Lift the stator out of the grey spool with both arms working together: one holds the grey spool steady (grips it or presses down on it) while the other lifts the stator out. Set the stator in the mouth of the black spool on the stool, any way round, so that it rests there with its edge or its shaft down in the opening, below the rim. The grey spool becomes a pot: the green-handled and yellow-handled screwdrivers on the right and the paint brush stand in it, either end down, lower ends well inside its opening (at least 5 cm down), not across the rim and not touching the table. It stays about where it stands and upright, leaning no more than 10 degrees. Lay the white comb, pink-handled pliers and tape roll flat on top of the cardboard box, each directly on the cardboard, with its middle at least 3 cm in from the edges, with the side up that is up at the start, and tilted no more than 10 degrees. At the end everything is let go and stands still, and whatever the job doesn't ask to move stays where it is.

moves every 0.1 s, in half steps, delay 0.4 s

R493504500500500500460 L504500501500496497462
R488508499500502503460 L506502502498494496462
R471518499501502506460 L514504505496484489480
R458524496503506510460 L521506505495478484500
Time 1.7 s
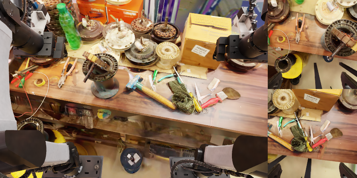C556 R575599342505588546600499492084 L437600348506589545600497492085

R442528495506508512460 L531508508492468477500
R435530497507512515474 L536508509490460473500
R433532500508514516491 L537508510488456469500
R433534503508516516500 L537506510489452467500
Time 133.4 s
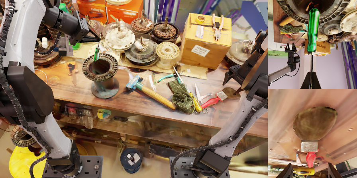C556 R604659352478596484550497414057 L471602368566570527465496594005

R502528514509502494500 L491582516
R502524514508502496500 L494584515501504506497
R501516513505502496500 L495562514
R500510510 L495556514502502504497
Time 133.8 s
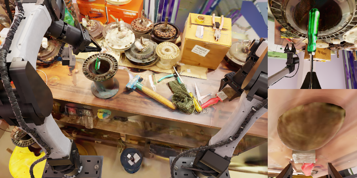C556 R602667350478596483550497413057 L469616369566571524465501594005

R497510508 L495560514499502504497
R495510504 L495564506496502505497
R493510502 L497560508496502505497
R494510501 L496558509495502506497
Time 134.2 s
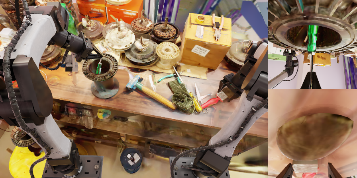C556 R603669351479597486550498413057 L469622370566571525465500594005

R494508501 L495558506494502505497
R494508501 L496554505494502505497
R494508501 L496552502491502506497
R494506501 L497550500491502506497
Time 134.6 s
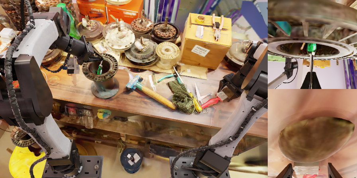C556 R603670351480597486549498413057 L469627371566571525465500594005

R494506501 L497552500491502506497
R494506501 L498550499492502507497
R494506501 L498548499492502507497
R494506501 L498546499492502507497
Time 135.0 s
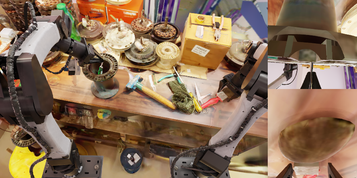C556 R603670351480597486549498413057 L469630372566571524465501594005

R494506501 L498542499492502504497
R496504502 L498542496491502506497
L499540494491502506497
L499538494491502506497
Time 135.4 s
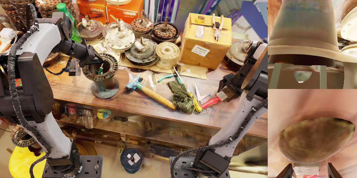C556 R603670351480597486549498413057 L469632372566571525465500594005

L499536494491502506497
L499536494491502506497
L499536494491502506497
L499536494491502506497
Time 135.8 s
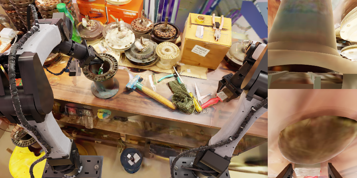C556 R602670352480597486549498413057 L469633372566571525465500594005

L499536494491502506497
L499532494492502504497
L500520497
L500508500
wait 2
R500502500500500500460 L501502498500502500515
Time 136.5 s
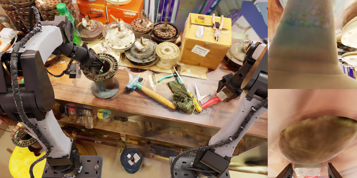C556 R602670352480597486549498413057 L468637372565573522464504593005

R500502500500500500460 L501500498500502500515
R500500500500500500461 L501502498500502500512
R501500498500500500463
R501500498500500500463
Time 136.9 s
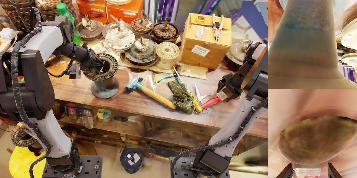C556 R602670352479597486549498413039 L468637372564573522464503593007

R501500498500500500463
hold
hold
hold
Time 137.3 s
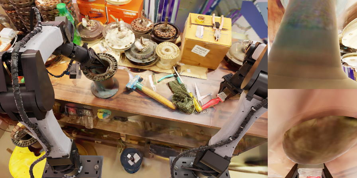C556 R602670352480597486549498413037 L469637372565573522465504593018

hold
R501494498 L496498499
R503486500 L491492498
R503464502 L484478495
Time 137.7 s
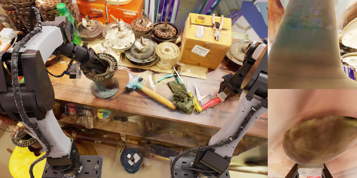C556 R602670352480597486549498413037 L469637372565573522465503594018

R505442504 L478464493
R494416508506494499490 L464444491502500501500
R480400507510490500490 L455432487503498502500
R446394505517482500490 L447428478504498508500
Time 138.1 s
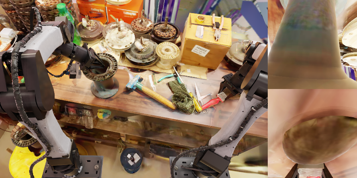C556 R603669352479597486549498413037 L468637371565573521466503594018

R418384510527474497490 L444428468504500515500
R406394513532470497490 L444430464509500522500
R404414509531472498490 L447432461511502526500
R417434508530474500490 L451434459513500527500
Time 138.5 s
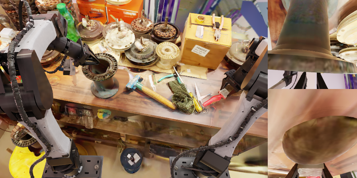C556 R600660354480597489552501415037 L461629371562575523465500594018

R423444513531476498490 L448434462516500529500
R424442519534476498490 L444436464516500532500
R426438523535476496490 L444438464517500530500
R425436524537476497490 L439436465520500534500
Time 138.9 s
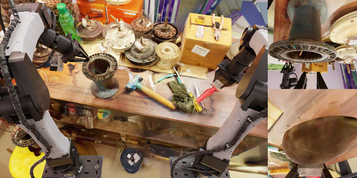C556 R586649354481598498563510423037 L454623368554580525466494594018

R425436524537476497490 L436436463520498537500
R439444519534482498490 L447440468518500533500
R437444521534482498490 L451442469517500530500
R435442521534482498490 L451446469517500530500
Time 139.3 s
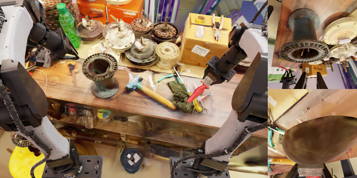C556 R574644355482598507572518433037 L446616365542586530468483593018

R446448520528486499490 L460454473515498523500
R443444520533486499490 L468458479513498519500
R439442519534484500490 L477460483512500514500
R439442519533484499490 L482466487512500511500
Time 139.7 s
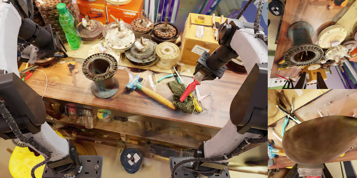C556 R562638356481597517580525446037 L438610361528589536471472592018

R431434523536482499490 L487468488511500508500
R429434525538482498490 L493470490510500507500
R428430527540482500490 L494470491511498506500
R428426527543482499490 L494470491511498506500
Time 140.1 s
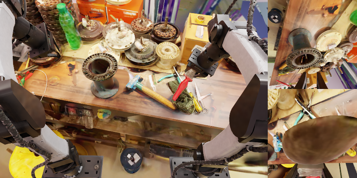C556 R552633357479595524585530457037 L435608359523590538473468591018

R428426527543482499490 L496470492510498503500
R430426528543484499490 L496472492510498503500
R427422531543484499490 L496472492510498503500
R428416534546484499490 L496472492510498503500
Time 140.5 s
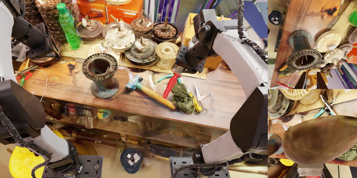C556 R541628358475592531589534470037 L435608359522590538474468591018

R428410537547484500490 L496472492510498503500
R427402538550484502490 L496472492510498503500
R426398540552484504490 L498474493508498503500
R432402539548484506490 L498480496506500502500
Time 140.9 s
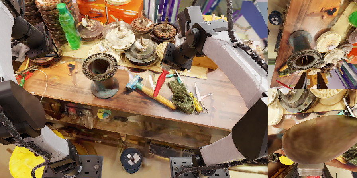C556 R528625358472589537592536485037 L435608359522590538474468591018

R430400541548484506490 L500482497506500502500
R428400541549482504490 L498486499506500502500
R440414538542486504490 L498486499
R437418535542484504490 L498486499
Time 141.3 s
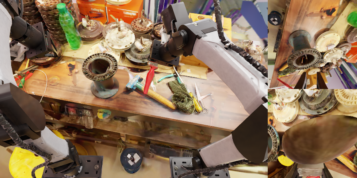C556 R515618360467582546593537502037 L435606358521590539474467591018

R436418537543484502490 L498486499
R423410537546480502490 L498486499
R416404537549478504490 L498486499
R416404537550480507490 L498486499
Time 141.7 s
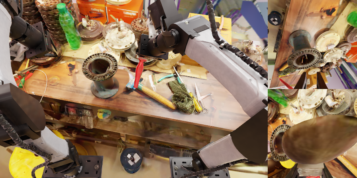C556 R506612362462577551592536514037 L435606358521590539474467591018

R416406537550480507490 L498486499
R413408538550478507490 L498490499
R410410538551478508490 L497496500
R415416534550478507490
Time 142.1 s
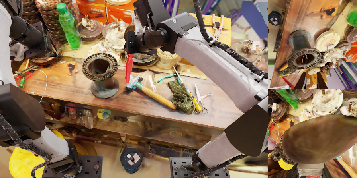C556 R494607363457571555590532529037 L435606358521589540474466590018

R422420532548482508490
R433420530544484510490
R455422527539490511490
R461420526535492513490
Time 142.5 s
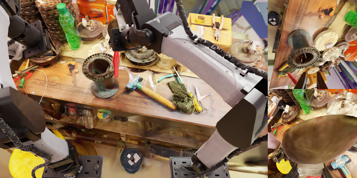C556 R482605366450564558585526545037 L434604357520589541474464590018

R465422524533494512490
R462424522532494514490
R463430520531494513490
R467430518529494511490
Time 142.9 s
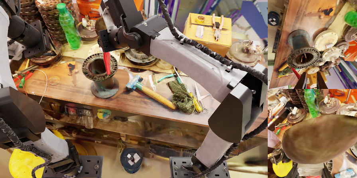C556 R475604367446560559582521554037 L434604357520589541474464590018

R473428520528496513490
R473428517528496513490
R473428517528496513490
R471428516527496515490
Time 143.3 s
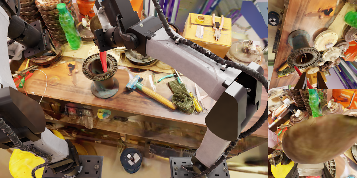C556 R471603368443557560580519558037 L434604357520589541474464590018

R477430515525498513490
R484430515522500514490
R487430515522500514490
R488430513522500514490
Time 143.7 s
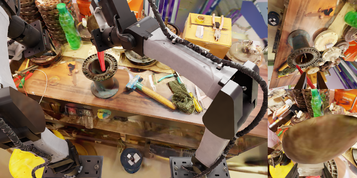C556 R468603369442555560578517560037 L434604357520589541474464590018

R488434513521500513490
R488434513521500513490
R488434513521502513490
R489434514519502514490
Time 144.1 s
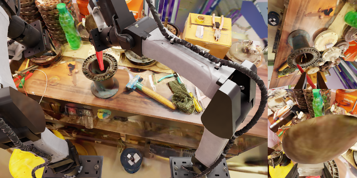C556 R468603369441555560578516561037 L434604357520589541474464590018

R488434513519502514490
R488434513519502514490
R489434514519502514490
R489434514519502514490
R488434513519502514490
R489434514519502514490
R489434514519502514490
R488434513519502514490
R489434514519502514490
R489434514519502514490
R488434513519502514490
R489434514519502514490
R489434514519502514490
R488434513519502514490
R488434513519502514490
R489434514519502514490
R489434514519502514490
R488434513519502514490
R489434514519502514490
R489434514519502514490
R488434513519502514490
R489434514519502514490
R488434513519502514490
R489434514519502514490
R489434514519502514490
R489434514519502514490
R488434513519502514490
R489442512519502514490
R488454509518500513490
R489482504514500511490
R490506500514500508490
R492532494512500507490
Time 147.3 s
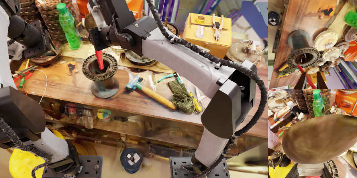C556 R467601370441552561577516561037 L434604358520589541474464590018

R492532491513502509490
R492520491518502513490
R491504496520502517490
R491500498521502518490
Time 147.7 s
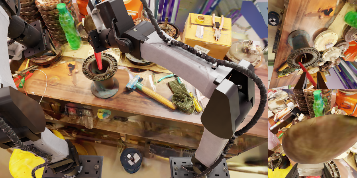C556 R466608369441554561577516561037 L434604358520589541474464590018

R492500501519502519490
R492480501519502519490
R490478503517500517490
R489482504515500516490
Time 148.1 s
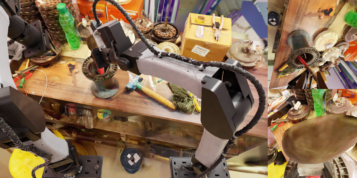C556 R466623367442555560578514561037 L434604358520589541474464590018

R491484506514502515490
R491490506512502514490
R490490507512502514490
R490496507512502511490
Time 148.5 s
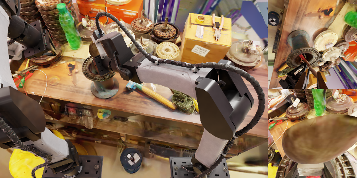C556 R466629367441552562577514562037 L434604358520589541474464590018

R492494507510502510490
R492494507508502509490
R492494507508502509490
R492496507508502509490
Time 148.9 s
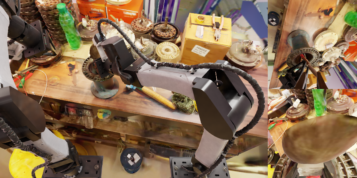C556 R466631367440550563577514562037 L434604358520589541474464590018

R494494505507502508490
R494494505507502508490
R496496505507502508490
R495494504507502508490
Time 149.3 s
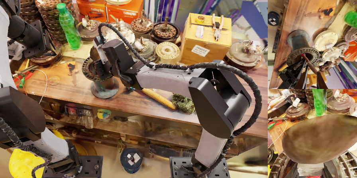C556 R465634367440549563577514562037 L434604358520589541474464590018

R498496503505502506490
R498496503
R498496503
R498496503
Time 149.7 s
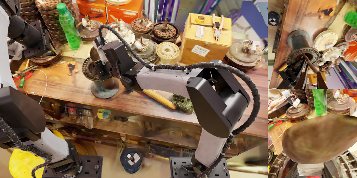C556 R465634367439547564577515562037 L434604358520589541474464590018

R498496503
R498496503
hold
hold
hold
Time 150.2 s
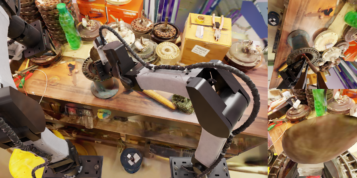C556 R465634367439547564577515563037 L434604358520589541474464590018

hold
hold
R500500500500500500514
R500500497500500500511
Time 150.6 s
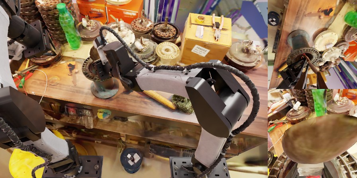C556 R465633368439545565577515562037 L434604358520589541474464590018

R501500498500500500510
R503504500
R503504500
R503504500
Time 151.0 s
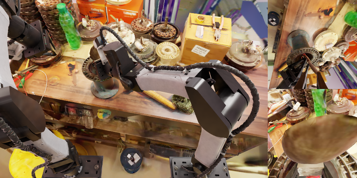C556 R464633368438544565577515562047 L434604358520589541474464590018

R503504500
R503504500
R503504500
R503504500
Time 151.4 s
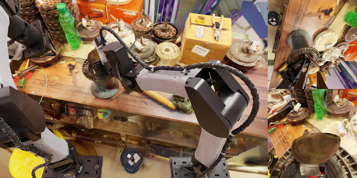C556 R464633368438544565577515562047 L434604358520589541474464590018

R506500495
R512496491
R523484479
R534472468
R547450460496500495500
R555428459
R564406470495502496500
R574402480492504494500
R584418494487506488500
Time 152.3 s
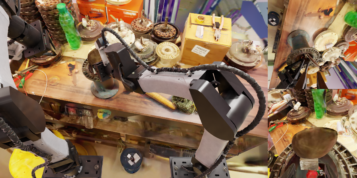C556 R468633364439546564577515562047 L434604358520589541474464590018

R588426505483506485500
R567446500486502489500
R569466494485500487500
R573480492483498485500
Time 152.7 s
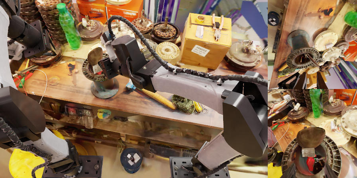C556 R477620362443550565579515559047 L434604358520589541474464590018

R584486497483500485500
R589482501485502487500
R584492497487500488500
R578500495487498488500
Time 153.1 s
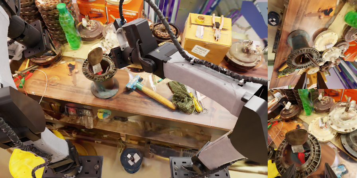C556 R488617364450560562583514554047 L434604358520589541474464590018

R575510496487498488500
R572514496488498489500
R571520498487498491500
R571528498486498489500
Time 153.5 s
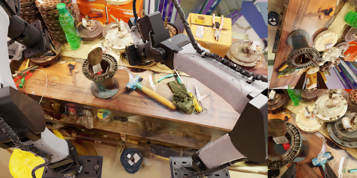C556 R503622367459571558588512547047 L434604358520589541474464590018

R572538496484498488500
R572548496481496486500
R571556498478496486500
R571556498478498486500
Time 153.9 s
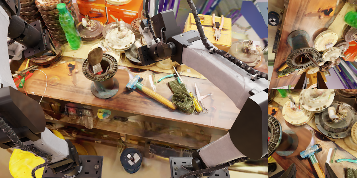C556 R514624369465575556590510543047 L434604358520589541474464590018

R570552497479498487500
R570548497481498489500
R568548498481498489500
R568550498479498487500
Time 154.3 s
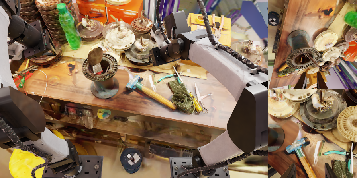C556 R526632371473582549592507539047 L434604358520589541474464590018

R568550498479498487500
R572544501481498486500
R550522500487496491500
R546512504492498491500
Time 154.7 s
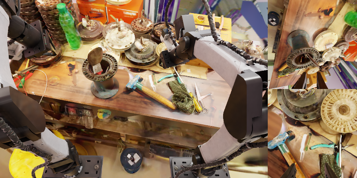C556 R539642373481589541594504534047 L434604358520589541474464590018

R542508506493498492500
R546510509492498491500
R536506504493498492500
R532502501494498495500
